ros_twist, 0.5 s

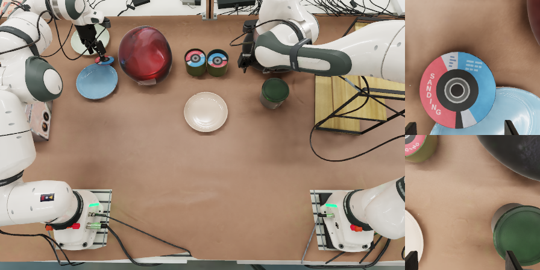R 509 -173 219, 1 0 -100, 11 -99 0, 89. L 690 541 70, -32 0 -95, -59 -78 20, 88. Camera -37 23 1038, 32 1 -95, 0 -100 -2

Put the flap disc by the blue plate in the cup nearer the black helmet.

right_twist: {linear: {x: 0.000, y: 0.000, z: 0.000}, angular: {x: 0.00, y: 0.00, z: 0.00}}
right_gripper: {position: 0.089}
left_twist: {linear: {x: 0.005, y: 0.005, z: -0.021}, angular: {x: 0.00, y: 0.00, z: 0.00}}
left_gripper: {position: 0.089}
